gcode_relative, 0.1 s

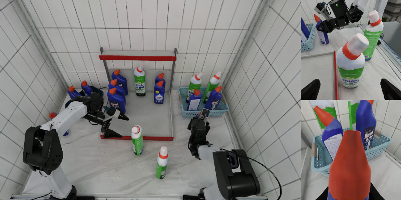R 401 -330 129, 89 -35 -30, -38 -92 -7, 39. L 288 76 223, -22 -91 -34, -97 23 0, 92. Camera -116 -57 900, 65 1 -76, 1 -100 0

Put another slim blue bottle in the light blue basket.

T1 G91 G1 X0.2 Y-0.4 Z0.6 A0.0 B0.0 C0.0 S0.0
T2 G91 G1 X0.0 Y0.0 Z0.0 A0.0 B0.0 C0.0 S92.2
